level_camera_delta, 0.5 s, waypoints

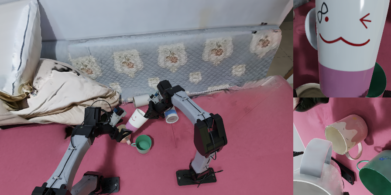R -26 742 386, -74 63 -22, 66 75 -9, 6. L -130 734 332, 72 61 34, 56 -21 -80, 91. Camera 952, -2 82 57, 100 3 0

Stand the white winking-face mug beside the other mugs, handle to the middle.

R500500500500500500494 L455447507513484504501
